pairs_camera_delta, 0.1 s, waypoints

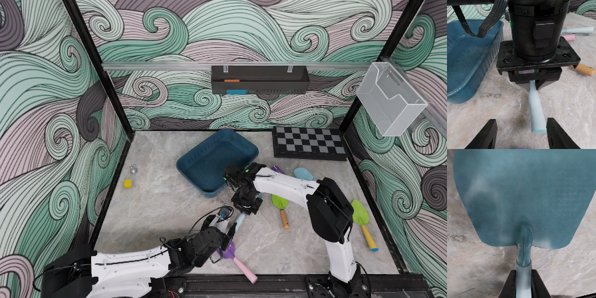R 82 244 876, -3 68 73, 86 39 -33, 18. L 14 252 786, 49 -28 83, 82 47 -33, 55. Camera 884, 0 -65 -76

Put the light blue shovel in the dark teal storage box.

R: position x=+0 y=-72 z=-31 rotation rx=+2.8 ry=-0.3 rz=-1.0 grip=-18 | L: position x=+14 y=-19 z=-10 rotation rx=+2.1 ry=-0.1 rz=-5.3 grip=-1
